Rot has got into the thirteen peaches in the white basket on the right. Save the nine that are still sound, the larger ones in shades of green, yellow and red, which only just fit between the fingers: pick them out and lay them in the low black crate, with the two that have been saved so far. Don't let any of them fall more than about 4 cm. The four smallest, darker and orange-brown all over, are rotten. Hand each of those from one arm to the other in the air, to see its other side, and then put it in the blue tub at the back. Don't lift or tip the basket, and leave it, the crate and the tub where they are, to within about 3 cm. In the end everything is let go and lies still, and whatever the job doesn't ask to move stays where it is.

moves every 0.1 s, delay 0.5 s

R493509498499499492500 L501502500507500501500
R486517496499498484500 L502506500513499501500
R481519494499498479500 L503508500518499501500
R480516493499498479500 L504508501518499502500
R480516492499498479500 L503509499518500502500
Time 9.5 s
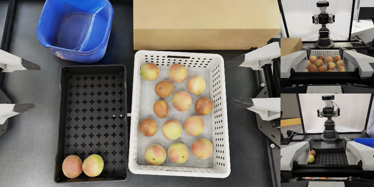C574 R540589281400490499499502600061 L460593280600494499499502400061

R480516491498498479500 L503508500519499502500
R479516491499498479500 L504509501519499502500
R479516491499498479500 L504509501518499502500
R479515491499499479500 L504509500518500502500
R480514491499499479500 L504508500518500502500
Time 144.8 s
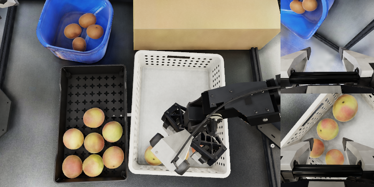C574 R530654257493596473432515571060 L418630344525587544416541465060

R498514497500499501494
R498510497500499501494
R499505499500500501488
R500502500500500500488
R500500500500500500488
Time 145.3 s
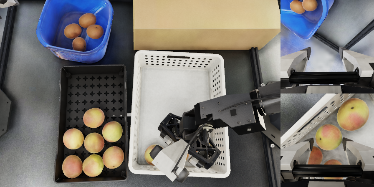C574 R530665254494596473425514565060 L418630344525587544416541465060

R500501500500500500488
R498492502500501500488
R497483504500502500494
R497465509500503501494
R494449513500504503494
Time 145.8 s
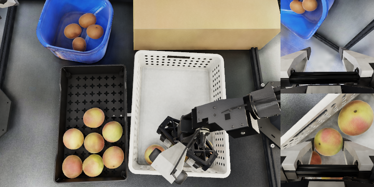C574 R530667253494596473425513564052 L418630344525587544416541465060

R493438517500505504504
R494434520500507503500
R494453514500505503500
R494473509500503503500
R495487504500501503500
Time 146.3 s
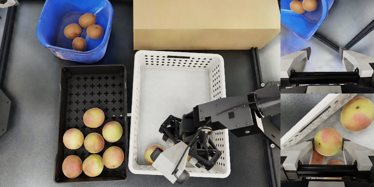C574 R531660254496596473426515565051 L418630344525587544416541465060

R494490503500502503500
R493491503500502503500
R493490503500502503500
R495492503500501503500
R496496502
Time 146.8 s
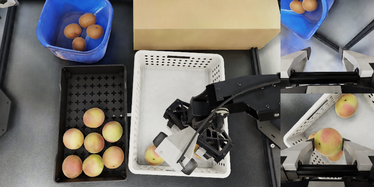C574 R532646258495596473428515568051 L418630344525587544416541465060

R498498501
hold
hold
hold
hold
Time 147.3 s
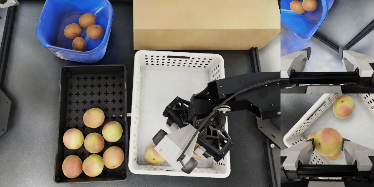C574 R530644259492596473429514569051 L418630344525587544416541465060

R485500504500505501500
R471500508501509501500
R472503509501508500500
R470504509501509500500
R466504509501511501500
R461505511502512501500
R471505509502508501500
R471504508501508501500
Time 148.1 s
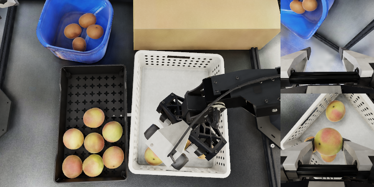C574 R523642261488596474434511574051 L418630344525587544416541465060

R467504509501510501500
R461504511502511501500
R472504509502508501500
R472504509501508501500
R467503509501509502500
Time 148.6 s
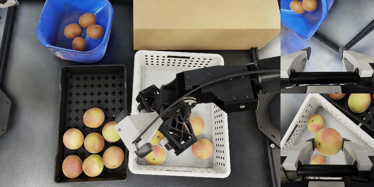C574 R509643265482596479445508583051 L418630344525587544416541465060

R460503511501510502500
R471504509501507501500
R471503508502507501500
R467501510502509502500
R461502511502510503500
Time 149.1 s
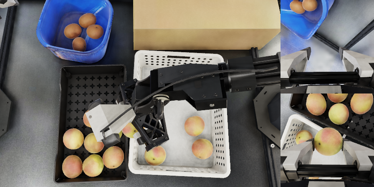C574 R494643270476596483458505591051 L418630344525587544416541465060

R472502508501507502500
R472501508501507502500
R466500510501509502500
R461500512501510503500
R471501510501507502500
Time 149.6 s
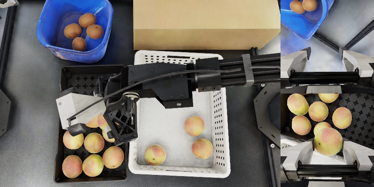C574 R479643274471595489471502596051 L418630344525587544416541465060

R474508509501507503500
R473518508501508503500
R470523509502509504500
R479527506502507503500
R489526504501505503500
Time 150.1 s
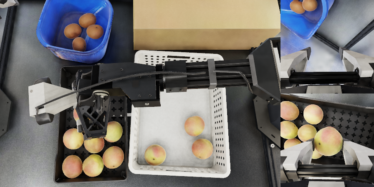C574 R465644279467594494483501599051 L418630344525587544416541465060

R494523501501503503500
R499522500
R501520499
R502515498500501499500
R503512498
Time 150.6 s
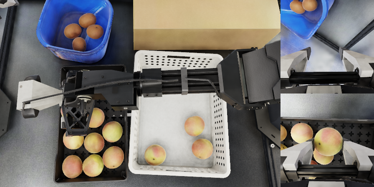C574 R455654282463593499495499600051 L418630344525587544416541465060

R503511498
R502511498
R502511498
R503511498
R503511498
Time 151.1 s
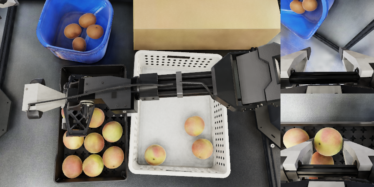C574 R454661283461592500497499600051 L418630344525587544416541465060

R502508498
R503506498501500500514
R502504498501500500511
R502502499500500500507
R502500498
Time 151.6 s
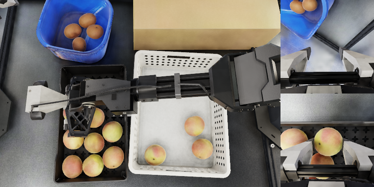C574 R455664283461592500497499600051 L418630344525587544416541465060

R503501497
R502499497
R500498498
R500497499
R500497499
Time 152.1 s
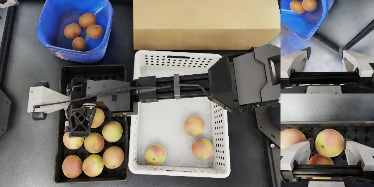C574 R455666283461592500497499600060 L418630344525587544416541465060

R499496498
R499496499
R499496498
R499497499
R499498499
R499497500
R500497499
R500498499
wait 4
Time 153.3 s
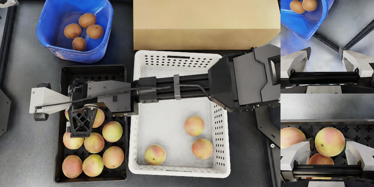C574 R455667283461592500497499600060 L418630344525587544416541465060

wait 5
R505486502
R511473501
R515457500502494499500
R519453501505489497500
R524458498506484496500
R529465493506481496500
R533478488506480496500
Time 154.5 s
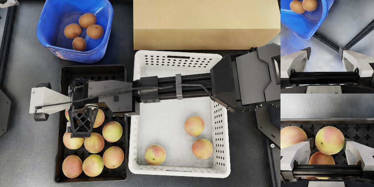C574 R457663282461592500497499600060 L418630344525587544416541465060

R536488482506480495500
R537498480506480495500
R537502479506479495500
R536504481505479495500
R536505482505479496500
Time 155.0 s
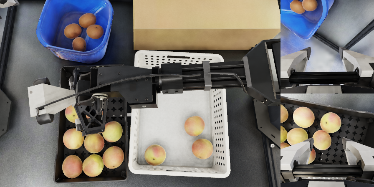C574 R469644280466594499471490595060 L418630344525587544416541465060

R535505483505479496500
R536506481505479496500
R536507482505479495500
R535507482504479495500
R534508482504479495500
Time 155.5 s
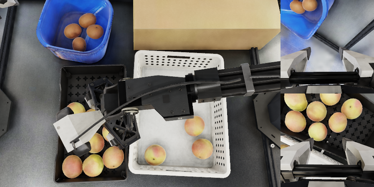C574 R483642272471596498444485582060 L418630344525587544416541465060

R534507482504479495500
R534509482504479495500
R534509482504479495500
R530515484504480495500
R525519487503483495500
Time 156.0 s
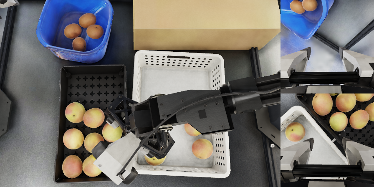C574 R499642263476597496421483558060 L418630344525587544416541465060

R519521490503486495500
R512522494502490496500
R506523496502493496500
R503522498502495496500
R503523499501496496500
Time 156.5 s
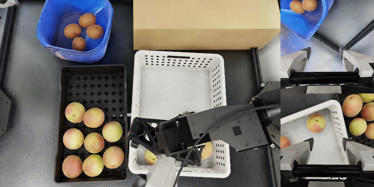C574 R512643256481598495406483530060 L418630344525587544416541465060

R504525500502497495500
R504525499502497495500
R504525499502497495500
R504524499501496495500
R504521499501497495500
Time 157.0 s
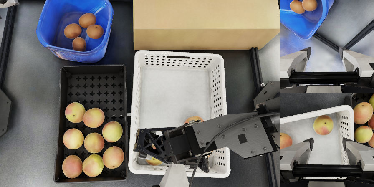C574 R514646254481598494404483520060 L418630344525587544416541465060

R503518500501499495500
R503516501501500495500
R504516500501499495500
R503516501501499495500
R503516501501500495500
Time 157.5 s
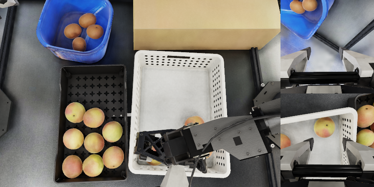C574 R514650253482598494403483516060 L418630344525587544416541465060

R503512501501500496500
R501506500
R500503500
hold
hold
hold
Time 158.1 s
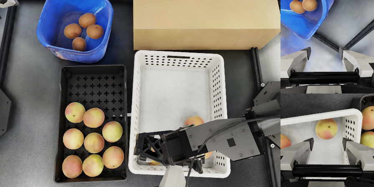C574 R515653253485599495402486516060 L418630344525587544416541465061

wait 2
R497508499
R496517498
R497524498
R498527498
R501526499
R502523500
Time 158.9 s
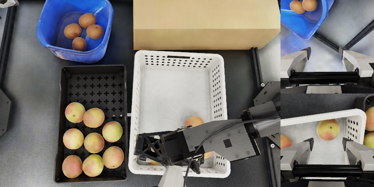C574 R515655253487599495402488516060 L418630344525587544416541465061

R503516499500499500494
R503513500501499500494
R503508500501500500488
R504506500501500499488
R505504501500500499488
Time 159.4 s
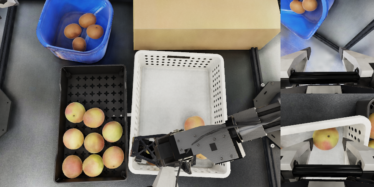C574 R513664252486599495402487516060 L418630344525587544416541465061

R505504500500500499488
R504495500500500499488
R504486500500500499494
R505469501500500499494
R504452501500499501494
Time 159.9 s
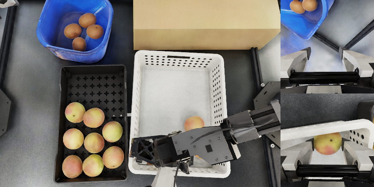C574 R512667252485599495402486515051 L418630344525587544416541465061

R502437500499500503504
R503432500499500503500
R502452500
R499473499
R498487499
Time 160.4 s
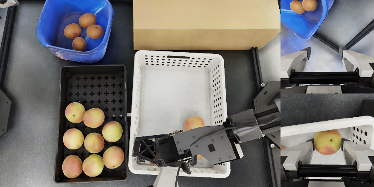C574 R515661253489599496402489515050 L418630344525587544416541465061

R497490499
R497491499
R497490499
R497492499
R498495499
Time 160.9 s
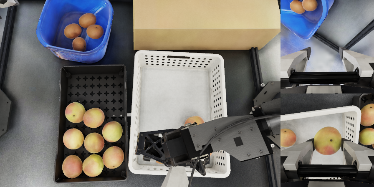C574 R516646253488599496402489515050 L418630344525587544416541465061

R499498499
hold
hold
hold
hold
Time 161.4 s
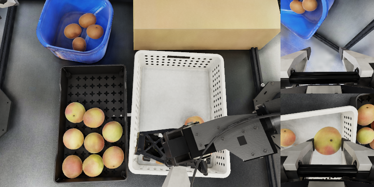C574 R516644253486599495402487516050 L418630344525587544416541465061

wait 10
R493500508500506499500
R485499515499511499500
R481502521499518498500
R479506526499522497500
R480507526499523496500
R480506524499522496500
R480506524500522496500
R479506524499523496500
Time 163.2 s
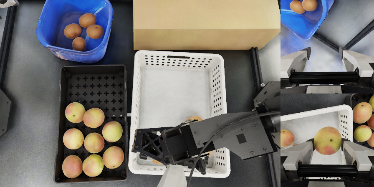C574 R511642257486599496405487529050 L418630344525587544416541465061

R479505524499523496500
R479506525499523496500
R479505526499523497500
R480505524499522497500
R479505525500522497500
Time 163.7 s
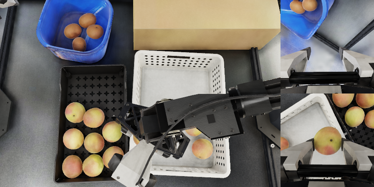C574 R504642265488599498418492556050 L418630344525587544416541465061

R480505525499523496500
R480507526500523496500
R480508527500522496500
R480513525500522497500
R482518523500522497500
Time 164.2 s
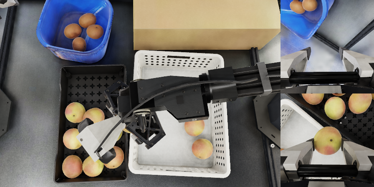C574 R495643274491600499442496581050 L418630344525587544416541465061

R487526518500522497500
R491532515500522497500
R494523510500515498500
R497522507500508499500
R498522505500505500500
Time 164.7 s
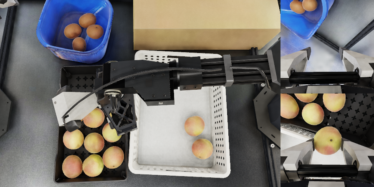C574 R486646283496600500472499596050 L418630344525587544416541465061

R499524505501505500500
R503524505501504498500
R504520504500503498500
R505518505500502498500
R504516504
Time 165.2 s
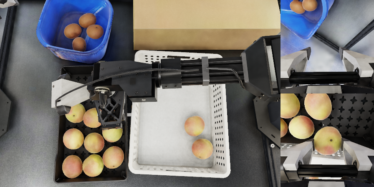C574 R483655286497600500492500600050 L418630344525587544416541465061

R504516505
R503516505
R504516506
R504515505
R504512506501502498514
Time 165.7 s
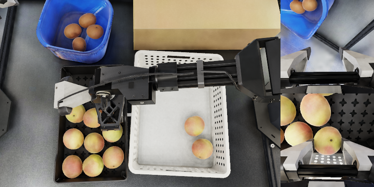C574 R483661286497600500495500600050 L418630344525587544416541465061

R504509506501502498512
R504508505500501498508
R504507505
R504508505
R504507505
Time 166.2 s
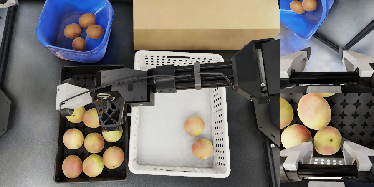C574 R483664286497600500495500600053 L418630344525587544416541465061

R504506504
R503504503
R502503502
R501501502
hold
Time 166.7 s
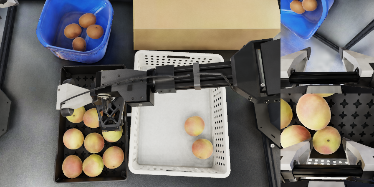C574 R484665286498600500496500600060 L418630344525587544416541465061

hold
hold
hold
hold
R500483500
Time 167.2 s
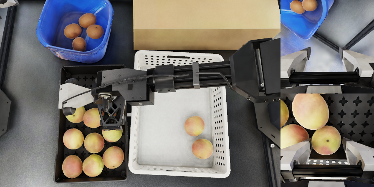C574 R484666287499600500496500600060 L418630344525587544416541465061

R500467500
R502445499501505501500
R502428497501510504500
R514438494500511505500
R526457490500509505500
R536473488500508503500
R525483488500505502500
R526487487500505502500
R532491486500506502500
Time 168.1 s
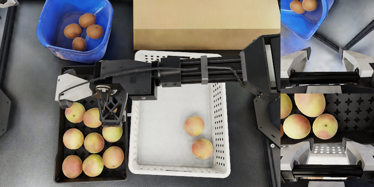C574 R488651288501600500506499600060 L418630344525587544416541465061

R538490485500507502500
R528492487500504502500
R528493487500504502500
R533494488500505502500
R538494486500506502500
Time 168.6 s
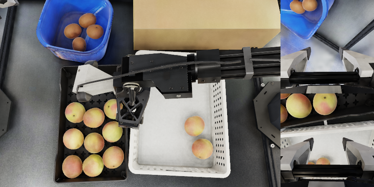C574 R502645285501600501518499598060 L418630344525587544416541465061

R528495488500504501500
R529496489500504501500
R534497488500505501500
R539496487500505501500
R529497489499503500500
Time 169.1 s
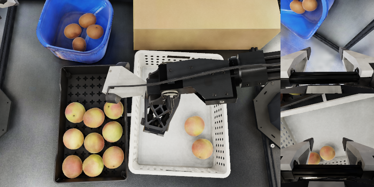C574 R517643281499600501527499596060 L418630344525587544416541465061

R528506490500503500500
R528514490500504500500
R528515489500503500500
R523514491
R513514494
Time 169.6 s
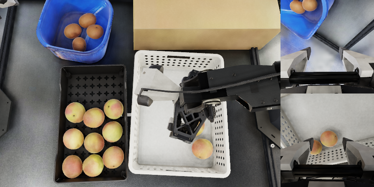C574 R531642277499600501534500594060 L418630344525587544416541465061

R507516496
R503516496
R502515496
R502514496
R502513496
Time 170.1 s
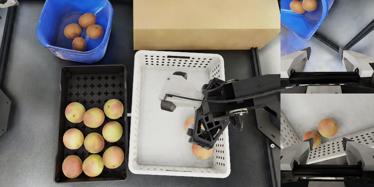C574 R541647275499600501538500592060 L418630344525587544416541465061

R502513497
R502514497
R502512497
R502509497
R503506497
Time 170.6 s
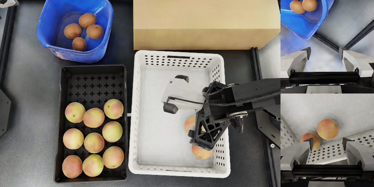C574 R542651274497600501538501592060 L418630344525587544416541465061

R501505497
R502505497
R502505497
R501503497
R500502497
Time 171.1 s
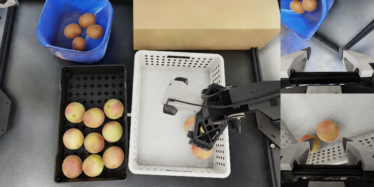C574 R542654274497600501538501592060 L418630344525587544416541465061

R500501498
hold
hold
hold
R500512501500501501500
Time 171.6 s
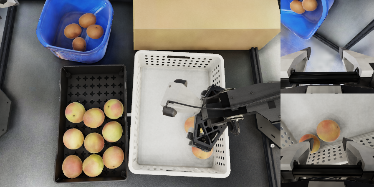C574 R542655273499600501538500593060 L418630344525587544416541465061

R500523502
R500529503
R500528503
R501521502500501500494
R501515502500501500494
R501508502500501500488
R501503502500500500488
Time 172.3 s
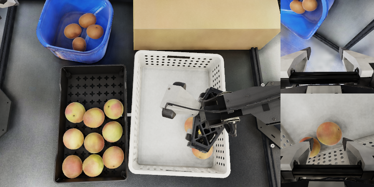C574 R542661273498600500538500592060 L418630344525587544416541465061

R502502502500500499488
R501502502500500499488
R499493502500500500488
R497484502500501500494
R496466501500501500494
